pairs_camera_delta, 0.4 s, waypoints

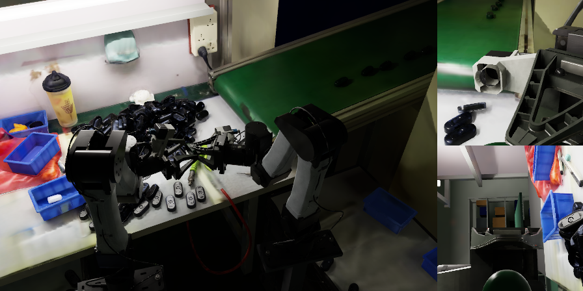R -67 13 1159, -98 -10 17, 3 78 63, 27. L -85 14 1159, 87 -32 39, 50 54 -68, 74. Camera 935, 0 -75 -66

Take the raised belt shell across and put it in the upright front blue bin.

R: position x=-2 y=-5 z=+0 rotation rx=+0.4 ry=-0.1 rz=+0.1 grip=-6 | L: position x=-1 y=-3 z=-2 rotation rx=+1.1 ry=+0.0 rz=+0.0 grip=+1
